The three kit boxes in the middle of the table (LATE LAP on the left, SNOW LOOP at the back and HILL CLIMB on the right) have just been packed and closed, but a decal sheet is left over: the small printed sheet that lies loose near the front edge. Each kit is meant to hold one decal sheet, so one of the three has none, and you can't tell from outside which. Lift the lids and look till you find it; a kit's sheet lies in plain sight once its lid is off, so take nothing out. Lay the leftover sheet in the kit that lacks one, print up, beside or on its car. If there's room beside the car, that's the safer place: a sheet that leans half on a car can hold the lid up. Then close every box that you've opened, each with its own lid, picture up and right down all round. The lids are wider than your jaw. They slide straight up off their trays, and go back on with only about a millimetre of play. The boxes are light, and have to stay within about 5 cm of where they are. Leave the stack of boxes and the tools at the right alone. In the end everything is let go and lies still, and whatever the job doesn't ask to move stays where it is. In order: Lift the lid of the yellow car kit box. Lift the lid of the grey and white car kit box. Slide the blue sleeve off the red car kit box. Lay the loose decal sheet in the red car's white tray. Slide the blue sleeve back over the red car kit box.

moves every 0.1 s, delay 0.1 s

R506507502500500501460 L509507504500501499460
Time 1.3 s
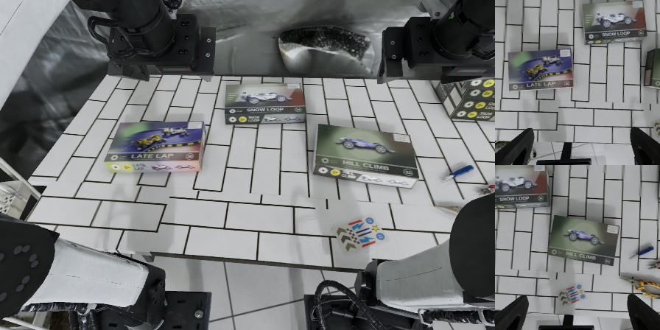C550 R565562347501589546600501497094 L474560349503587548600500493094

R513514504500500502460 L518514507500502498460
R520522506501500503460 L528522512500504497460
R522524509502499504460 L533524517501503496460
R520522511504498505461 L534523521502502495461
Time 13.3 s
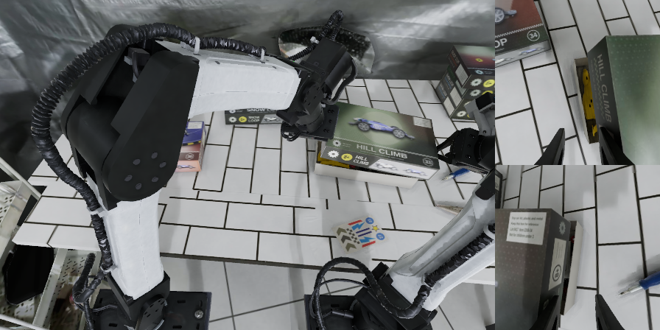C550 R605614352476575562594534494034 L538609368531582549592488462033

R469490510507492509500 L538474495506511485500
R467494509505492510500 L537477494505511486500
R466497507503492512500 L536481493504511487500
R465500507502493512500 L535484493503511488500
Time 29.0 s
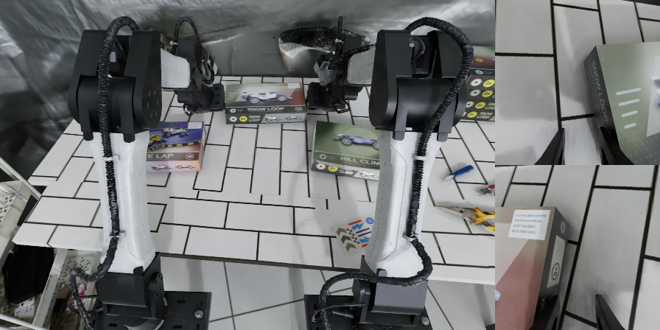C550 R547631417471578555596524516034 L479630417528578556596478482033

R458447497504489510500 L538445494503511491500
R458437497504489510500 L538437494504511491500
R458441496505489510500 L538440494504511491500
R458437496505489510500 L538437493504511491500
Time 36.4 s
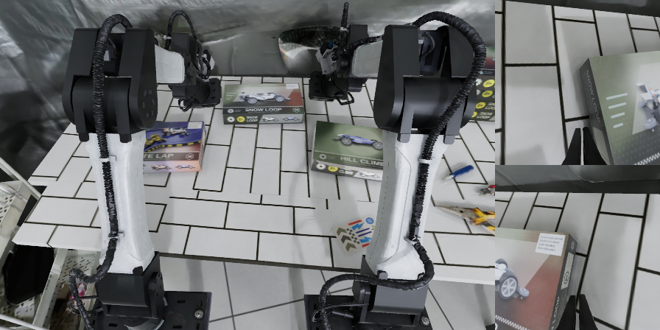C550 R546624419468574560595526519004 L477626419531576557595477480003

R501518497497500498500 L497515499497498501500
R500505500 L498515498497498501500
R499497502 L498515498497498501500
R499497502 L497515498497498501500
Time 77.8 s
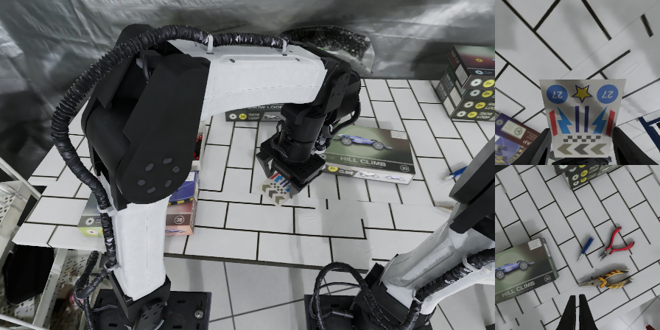C550 R613572345526587541584501445004 L515614336486599500569510429059

L438489531507482500490
L437489531507483501490
L437490530507485501490
L437490529507485501490
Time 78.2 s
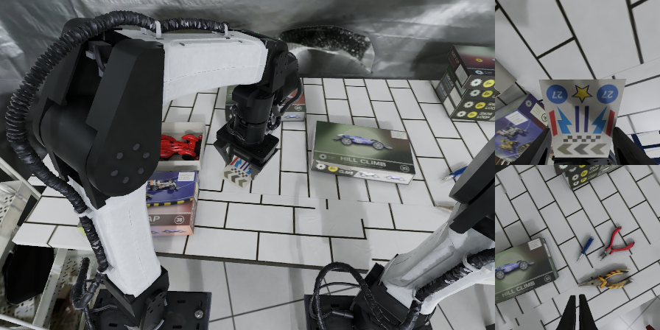C550 R613572345526587541584501445004 L495613346483599499584514448059

L436490529507486502490
L437489529507486502490
L436489529507486503490
L437489530507486503490
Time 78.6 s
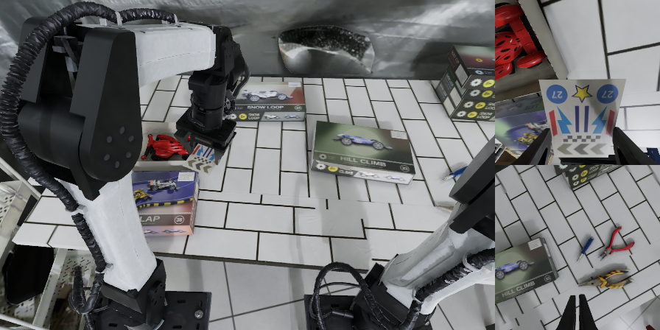C550 R613572345526587541584501445004 L474613354481598497593517467059

L437490534508486504490
L438491537507486504490
L437493537507486504490
L436493536506486504490
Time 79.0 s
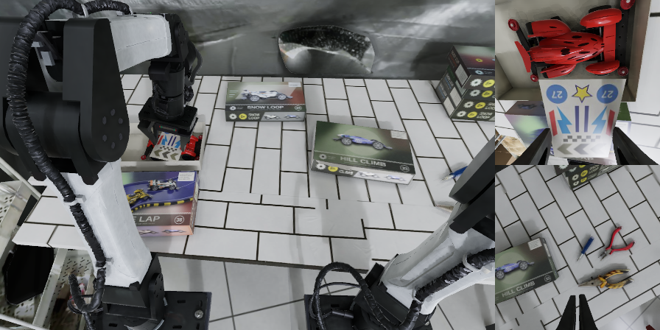C550 R613572345526587541584501445004 L454612363478598496597521487059

L436496535505491504490
L436499534504496503490
L449509526503501502490
L461516521503503502490
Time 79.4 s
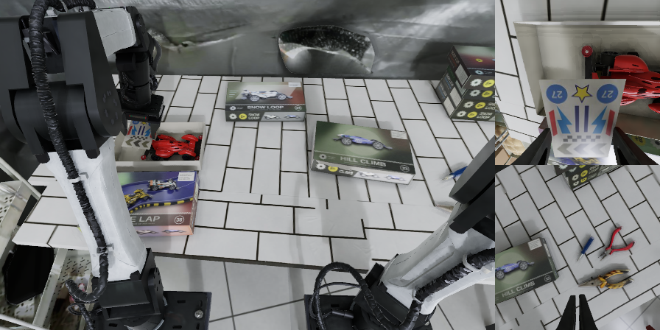C550 R613572345526587542584501445004 L434614373476597495597524501060

L478516514503505501490
L488514512504505501490
L493507509504504501490
L495504505502503501490
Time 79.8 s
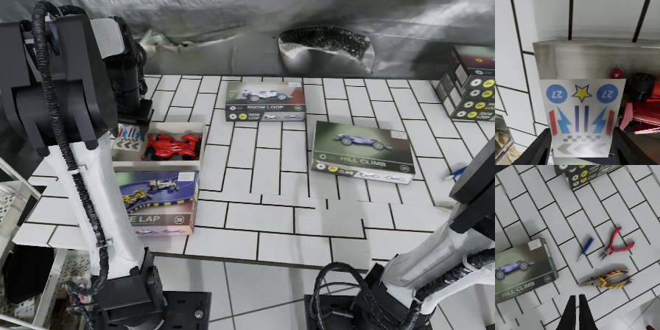C550 R613572345526587542584501445004 L428620376476597497597524500059

L496501503
L496501501
L496501501
L496501501
L496501501
L496501501
L496501501
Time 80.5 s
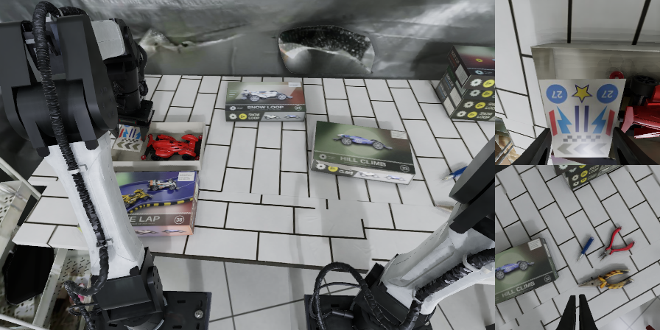C550 R613572345526587542584501445004 L427620377476597497597524499059

L496501500
L496501500
L496501499
L496501499
L496501499
L496501499
L497501499
L497501499
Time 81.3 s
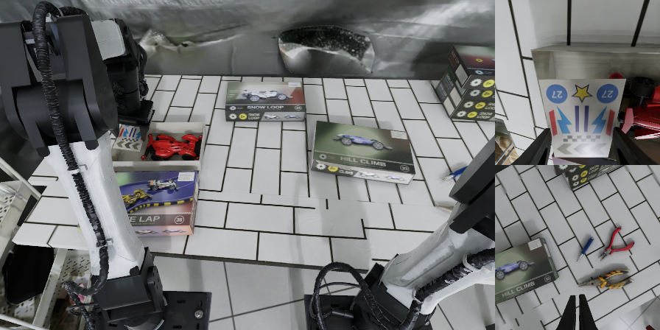C550 R613572345526587542584501445004 L427620377476597498597524498059

L497500499
L497500499
L497500499
L497500499
L498500499
L498500499
L498500499
L498499499
L497503500
L495507500500499500490
L495509501
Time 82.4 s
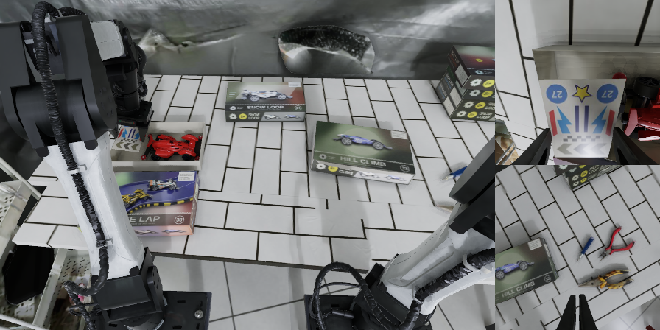C550 R613572345526587542584501445004 L426621377475597498597525498060

L495510501500498500490
L497510501
L499510501
L499510501
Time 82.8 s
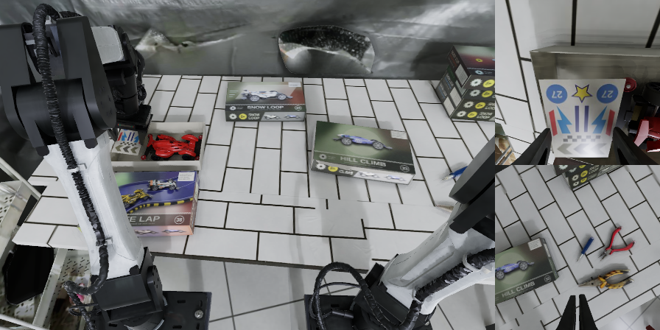C550 R613572345526587542584501445004 L425624377476597497597524499060

L499508501
L500508501
L499508502
L499508502
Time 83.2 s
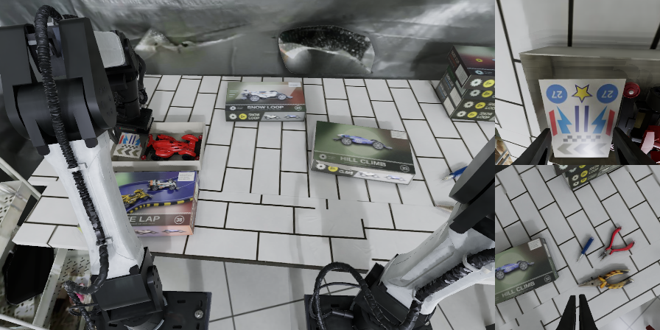C550 R613572345526587542584501445004 L425626377476597497597524499060

L500506501
L500504501
L500502500
hold
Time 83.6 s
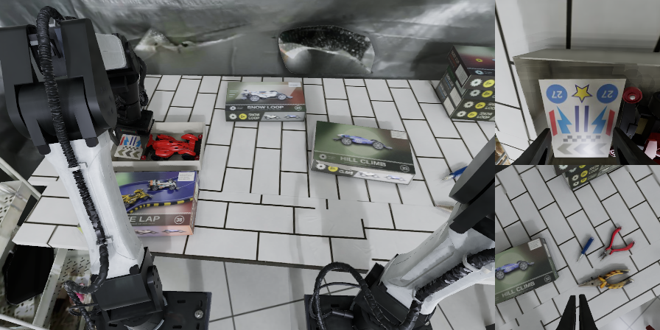C550 R613572345526587542584501445004 L425628377475597497597525499060

hold
hold
hold
hold
hold
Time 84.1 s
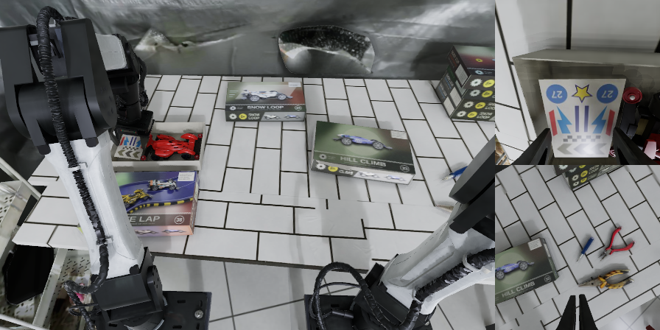C550 R613572345526587542584501445004 L425628377475597498597525499060

hold
hold
L500501500500500500514
L500501500500500500510
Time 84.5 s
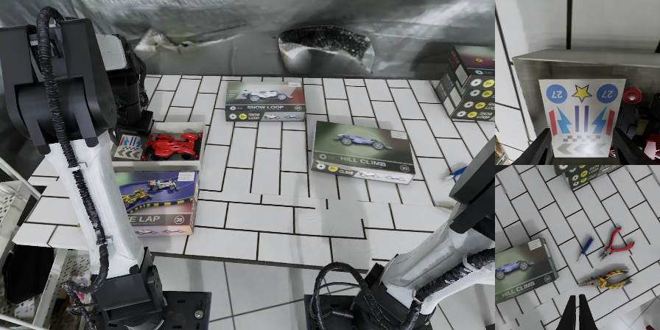C550 R613572345526587542584501445004 L425628377475597498597525499061

L501500500500500500507
hold
hold
hold
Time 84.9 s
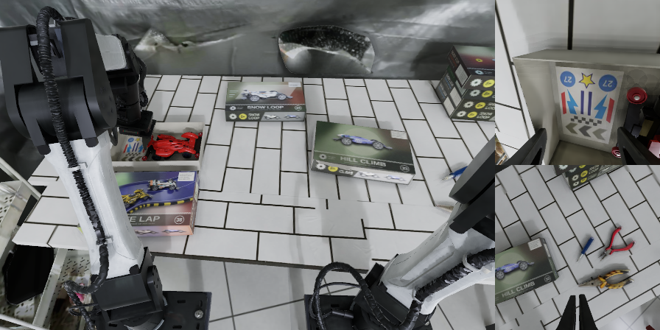C550 R613572345526587542584501445004 L425628377475597498597525499069

L501495500
L501489500
R487503499 L501483500
R474507498 L501476501
R461510496500499500500 L500470500501500499500
R456506497 L499465499503500499500
R458504497502500498500 L499464497503500498500
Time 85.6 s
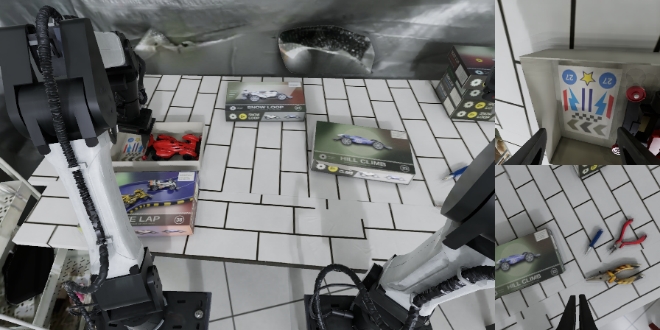C550 R604577345522588541585503448004 L425626377475597497597525499069

R474501497501502498500 L499467497503501498500
R475504497501500499500 L498462496507501496460
R472507497501498500500 L498460494510502494460
R462511495501494501500 L498458490512503492460
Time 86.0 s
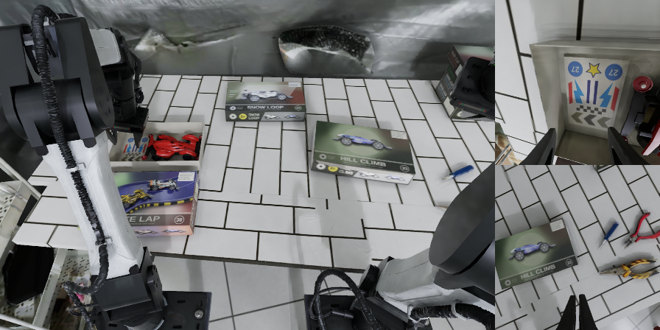C550 R593578344520588543587505451004 L423624375476597496597524500040

R472505496501496500500 L500466491509504493477
R472503498502496500500 L501474490509505493486
R468505499502495501500 L502480489509506492500
R459510497501493502500 L501481485511506491500
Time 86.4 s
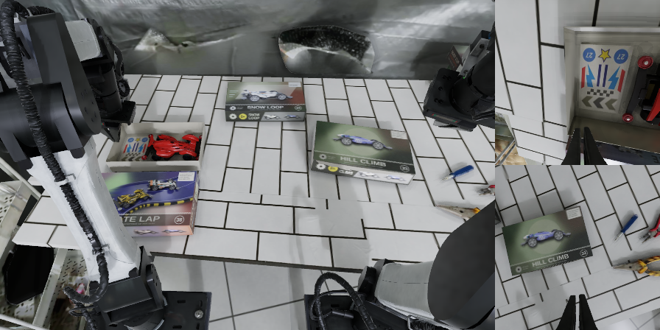C550 R582581343515588545590507458004 L421618371481598501598519501004

R472506497501496501500 L500477494511505493500
R472505497502496501500 L499477497513505493500
R470507498502496501500 L500479498514506493500
R460511497501493502500 L499482492515506492500
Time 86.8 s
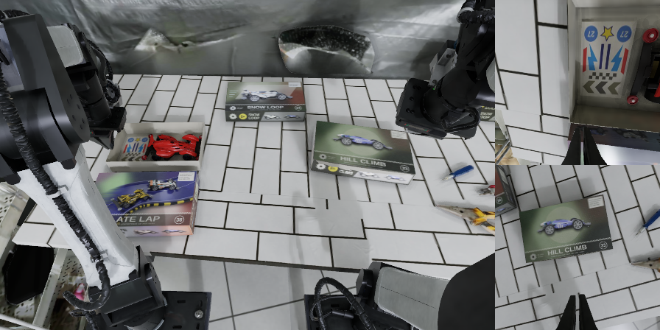C550 R571584342508588547593510466004 L419617365488599505599512501003

R472506497501496501500 L500480496513505494500
R474506498502497500500 L500480498514506494500
R471507498502497500500 L500480499515507494500
R462510497502494501500 L499482493515507492500
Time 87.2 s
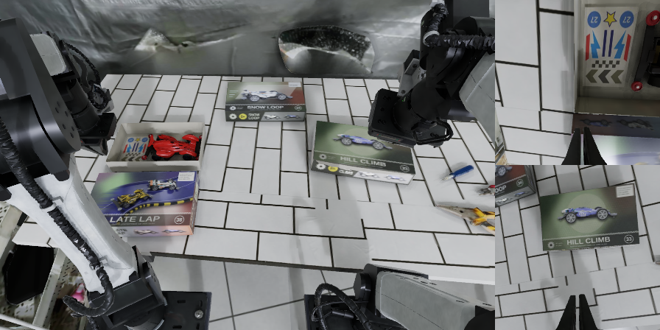C550 R559588341501588548596513475004 L417617361495599511600505501003

R475506498502498501500 L499481497514506495500
R477506499503499501500 L500480499515506495500
R473506499503498501500 L501481498515507494500
R463509498503495501500 L500481494516507493500
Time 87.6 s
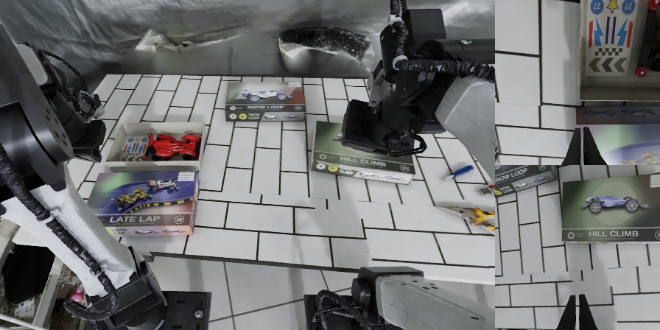C550 R548591340494588548597516483004 L415617356501599516600499500003

R474505500503497500500 L499481497514506495500
R476506501503498500500 L501480498514507495500
R473506501503498501500 L501480499515507495500
R464509499503495501500 L500481494516507493500
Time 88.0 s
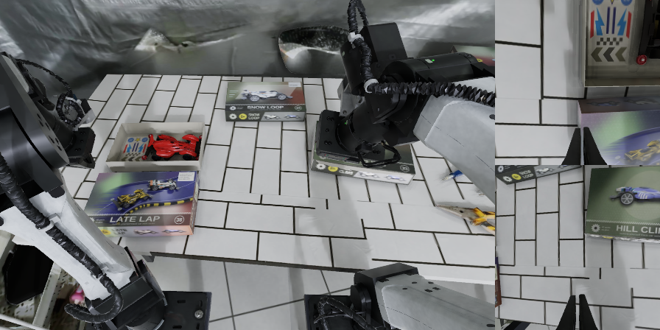C550 R537594339488587547598519492004 L413617352508597522600492499003

R475506501503498501500 L500481496514506495500
R475507503503499501500 L501480497515507495500
R471509503503498501500 L503480496515508495500
R462513501503495501500 L502481492516507494500
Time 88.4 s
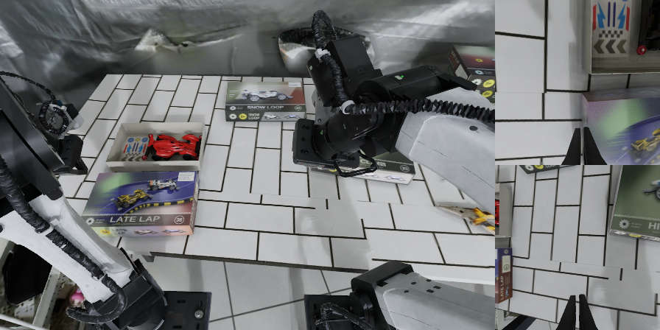C550 R526596338481586548598522500004 L410617348514595528599486497003

R473510502502498500500 L502481495514506496500
R474509504503499501500 L504481496514507495500
R470508505503498501500 L505482495515507494500
R461512502503495501500 L504483490515507492500
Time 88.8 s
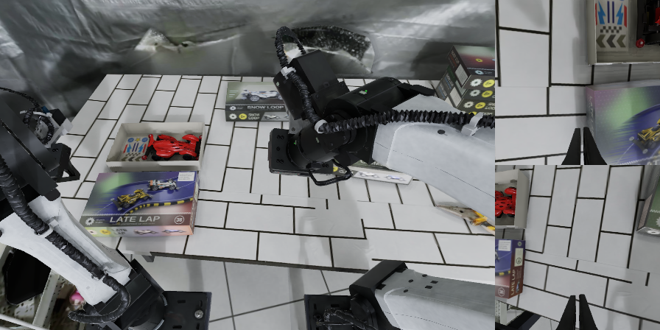C550 R515600336475585546597524508004 L407617344518592536598482495003

R472510503503497501500 L507485492512506493500
R472509504503499501500 L510489493511507494500
R469509504504500501500 L511494494510507493500
R459512503503499500500 L510497490510506492500
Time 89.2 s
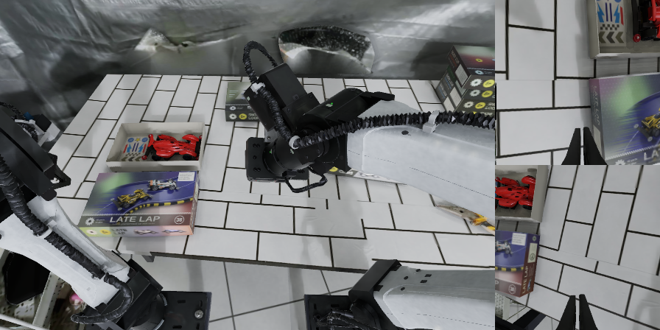C550 R505603335470584544595526515004 L405616340522588542598480491003

R470508504503500500500 L508496493508504493500
R471507506504503500500 L510500496507504494500
R468505507505504501500 L512504498506505495500
R458508505505504500500 L511508497506504496500
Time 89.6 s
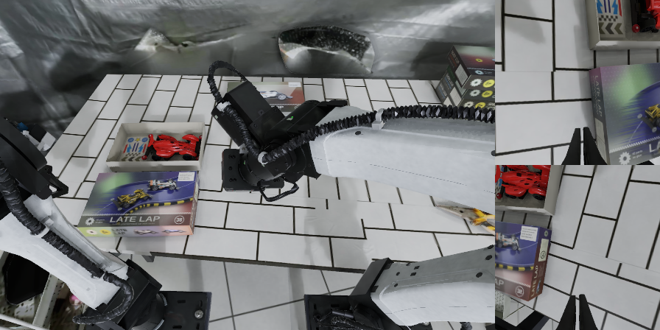C550 R495609334469585542595526518004 L405618336525586544597477490003

R468502507505504501500 L508504500506503497500
R471505511506505502500 L505504504507502498500
R474510511506505503500 L503505507507502499500
R472518509505505501500 L504508506507502499500
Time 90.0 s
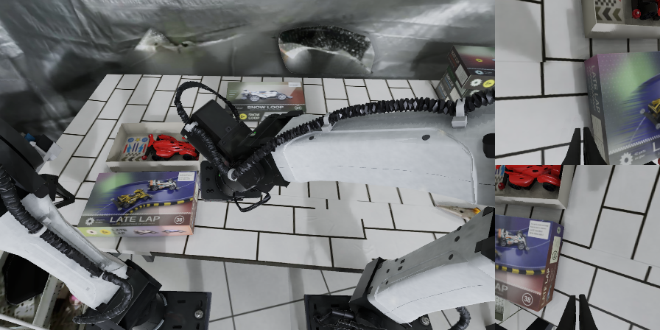C550 R486614333469585542595526518004 L407623334528586542596475489003

R476517507505504501500 L504505506507502499500
R484515508505504501500 L502502507507502500500
R489513508505504501500 L501500508507502500500
R494515506505503500500 L502500508507502500500
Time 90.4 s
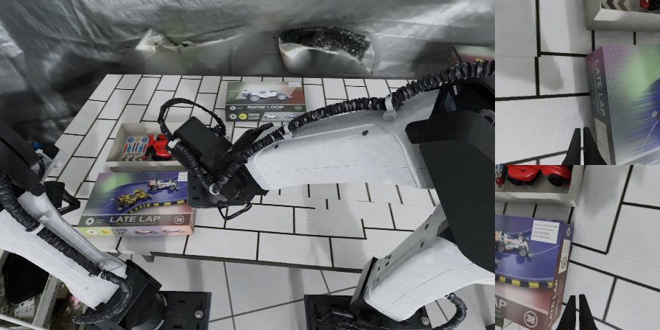C550 R479620334468585543595527518004 L407627333528586542596474488003

R497518503504503498500 L503500508507502499500
R498517502503502498500 L503498508507502499500
R498512503503502498500 L503496508507502499500
R499511503503502498500 L503495508507502499500
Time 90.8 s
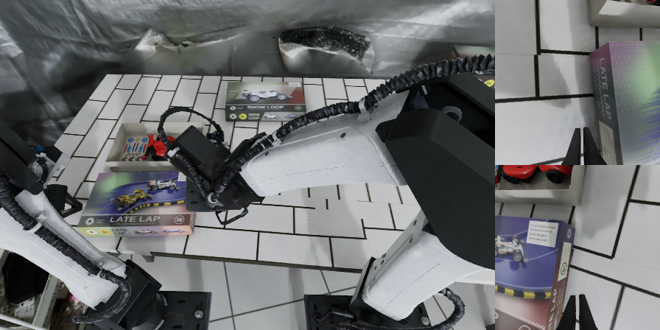C550 R478624334467584544594528517004 L407630333528586543596475488003

R499512502503502498500 L504495508507502498500
R500514501502502497500 L504496508506501498500
R501515501502502497500 L505496507506501498500
R501511501502502497500 L505495507506501498500
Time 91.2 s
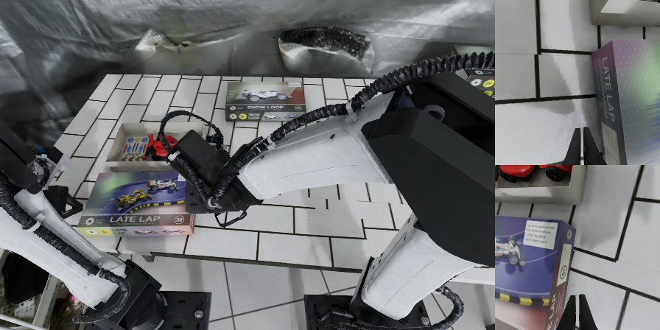C550 R477626335467583544594528517004 L407631333527586543596475488003

R502508501502502497500 L504493508506501498500
R502506501502502497500 L503492508506501498500
R502506500502502497500 L504492508506501498500
R502506500502502497500 L504492508506501498500
